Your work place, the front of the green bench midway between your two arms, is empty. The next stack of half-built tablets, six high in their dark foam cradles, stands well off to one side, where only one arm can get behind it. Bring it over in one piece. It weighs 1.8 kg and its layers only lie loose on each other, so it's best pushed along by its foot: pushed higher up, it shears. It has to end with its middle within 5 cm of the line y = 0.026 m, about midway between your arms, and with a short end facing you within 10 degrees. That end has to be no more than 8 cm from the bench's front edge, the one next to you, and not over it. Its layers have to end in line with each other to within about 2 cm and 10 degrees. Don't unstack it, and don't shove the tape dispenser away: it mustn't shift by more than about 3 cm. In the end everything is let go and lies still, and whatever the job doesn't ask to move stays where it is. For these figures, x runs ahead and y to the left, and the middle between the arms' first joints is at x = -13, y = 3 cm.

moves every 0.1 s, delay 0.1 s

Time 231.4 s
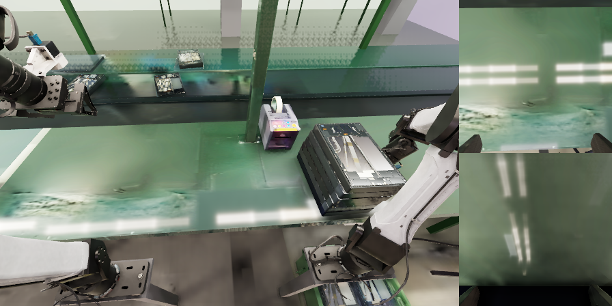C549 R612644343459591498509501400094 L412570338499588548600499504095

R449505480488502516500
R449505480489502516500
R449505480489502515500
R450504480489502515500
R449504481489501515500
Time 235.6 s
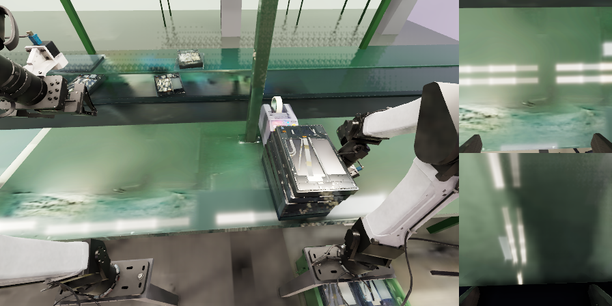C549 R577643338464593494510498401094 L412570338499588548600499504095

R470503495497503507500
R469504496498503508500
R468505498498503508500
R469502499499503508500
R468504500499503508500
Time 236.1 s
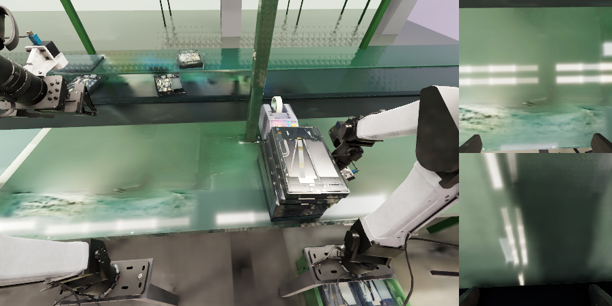C549 R573644336465593494508497400094 L412570338499588548600499504095

R467505501499503508500
R467506503500503508500
R463506505500502509500
R460507506501503508500
R460504507501502509500
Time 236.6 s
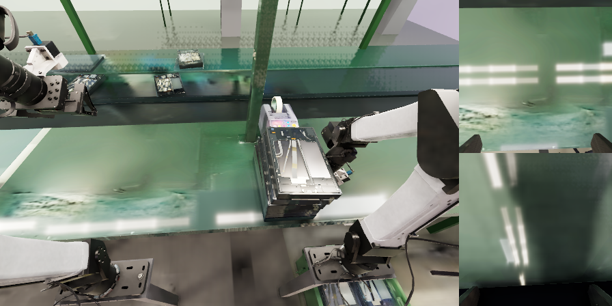C549 R568643335466594494507496400094 L412570338499588548600499504095

R459504509501503509500
R462502510502502510500
R466502511502502509500
R467502512503502509500
R466501513503502509500
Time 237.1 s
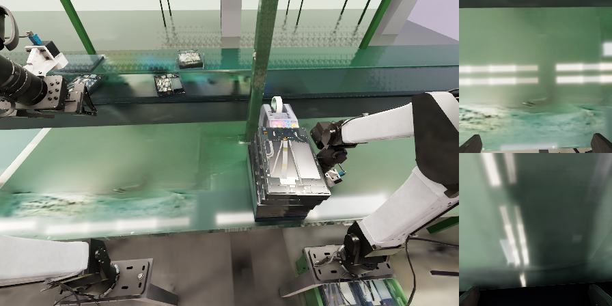C549 R560644334466594493505495400094 L412570338499588548600499504095

R465502514504502509500
R464501515504501509500
R464501516505501509500
R463501518505501510500
R463502519506500510500
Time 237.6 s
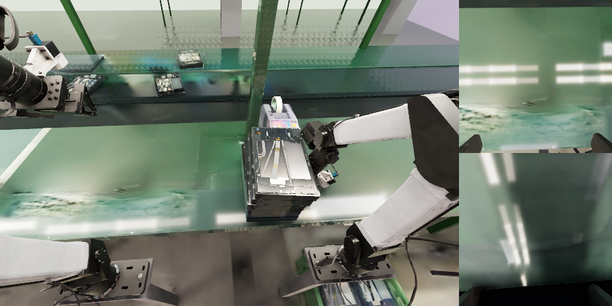C549 R554644333466594493504494400094 L412570338499588548600499504095

R464501520506500510500
R463502520506500509500
R459502522506500509500
R456503526507500509500
R452502528508499509500
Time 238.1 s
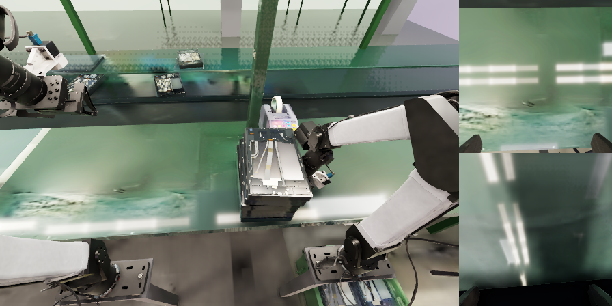C549 R551643332466594492504493400094 L412570338499588548600499504095

R449503534510500508500
R452504533510500508500
R449505537511500508500
R448507543513500507500
R449507542514500508500
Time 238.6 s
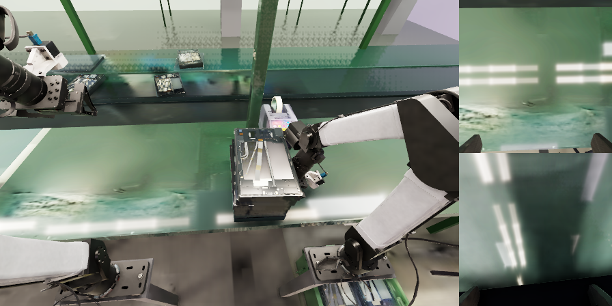C549 R545643331469594489505491401094 L412570338499588548600499504095

R449504544515500509500
R447505548515500508500
R443508555518501509500
R447511564521502508500
R452510558521502511500
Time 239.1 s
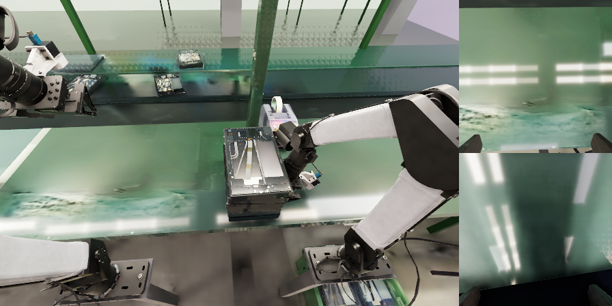C549 R541643328472595484507486401094 L412570338499588548600499504095

R456510564522503510500
R455511564523502512500
R458510568524502512500
R452515584529503513500
R455515588530504511500
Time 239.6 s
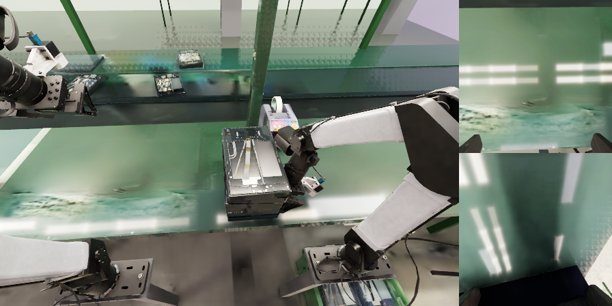C549 R541641319473593474508476403094 L412570338499588548600499504095

R452517596533504513500
R452520604535505512500
R452521608537505513500
R452523615539506512500
R458517603540503514500
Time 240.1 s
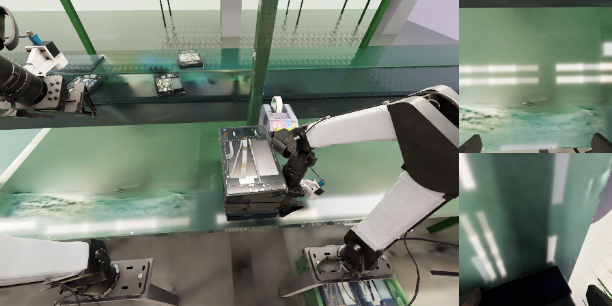C549 R540641316475591467506468405093 L412570338499588548600499504095

R500500500500500500500
R500500500500500500500
R500502501
R499503505
R499504505
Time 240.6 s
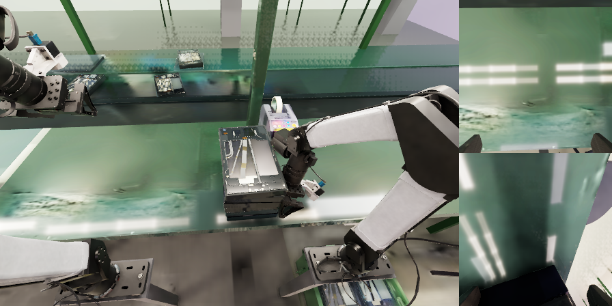C549 R540640315475591467506467406094 L412570338499588548600499504095

R499504506
R506501513503500500500
R513498521505500500500
R516497536510499500500
R516498550517499499500
R513500550518499498500
R511504554521499496500
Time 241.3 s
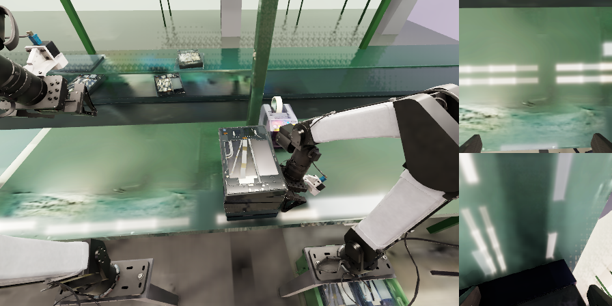C549 R542638320471591470510472405094 L412570338499588548600499504095

R510506559523499495500
R509506557522500495500
R504508556520501495500
R501509551517502495500
R499510549516502495500
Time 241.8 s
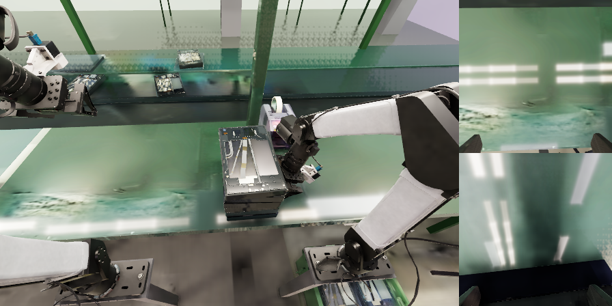C549 R541638331471594484514488402094 L412570338499588548600499504095

R499508547515503495500
R498507544515503496500
R495506540513502497500
R492505535512502499500
R489504534512501500500
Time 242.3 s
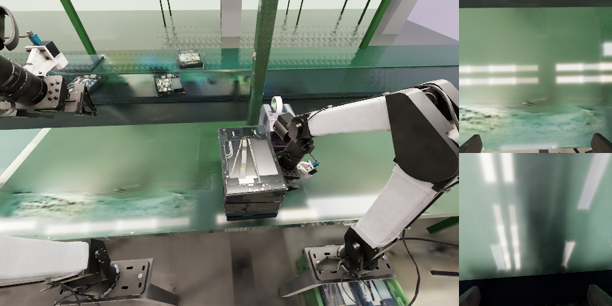C549 R540640336474596489512492401094 L412570338499588548600499504095

R486504533512501501500
R484504533512500502500
R482504532512499503500
R483503532512499503500
R484503531512498503500
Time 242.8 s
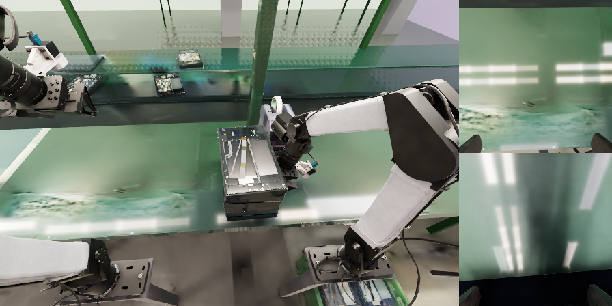C549 R539640337474596490510492401094 L412570338499588548600499504095

R485503530511498503500
R486503530511498503500
R487503530511498502500
R487503529511498502500
R487503530511498502500
R487503530511498502500
R491510530511498502500
R495519530511498502500
R492519530511498502500
R489518528511498503500
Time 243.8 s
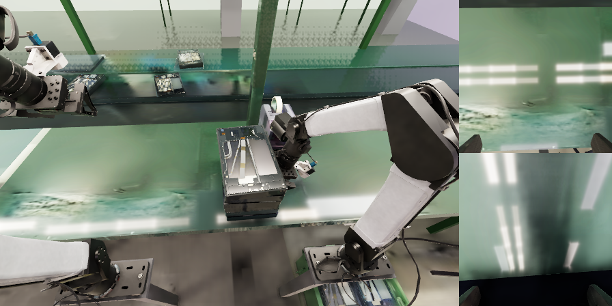C549 R539641338474596491510494401094 L412570338499588548600499504095

R482508525510497506500
R474500523510496510500
R466494523511494514500
R459490524511493518500
R454490525512493518500
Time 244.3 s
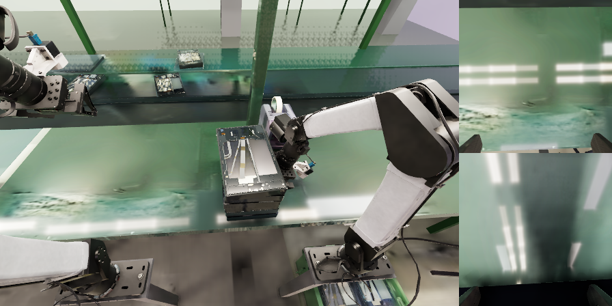C549 R539643339474596493509495401094 L412570338499588548600499504095

R450490527513493517500
R446492529514493516500
R443492530514493515500
R443491531514494515500
R442493531514495514500
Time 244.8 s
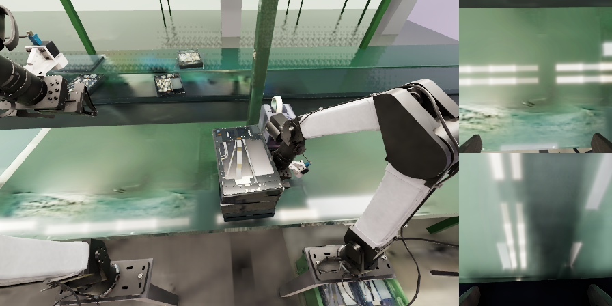C549 R534642340473596495511498401094 L412570338499588548600499504095

R443494532514496514500
R443495533514497513500
R442496535514497514500
R441496537515497514500
R438495538516496516500
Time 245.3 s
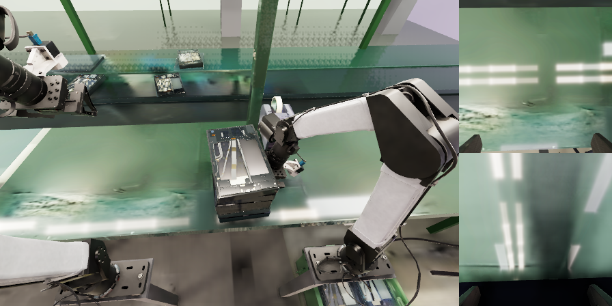C549 R531642339475597494514497401094 L412570338499588548600499504095

R439495540517496515500
R440494538517495516500
R438492538518495517500
R438492540518495517500
R437490542519495518500
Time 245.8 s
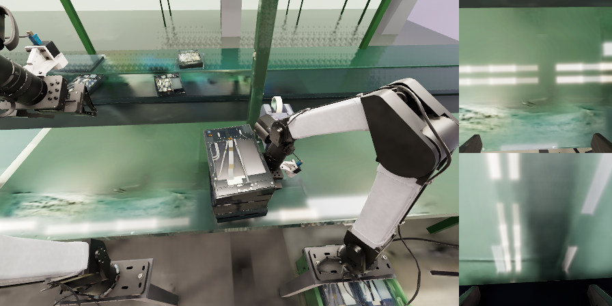C549 R529642338476597492515495401094 L412570338499588548600499504095

R440490545520495518500
R443490543519496518500
R442489545520496519500
R445490547521497518500
R446491546520497519500
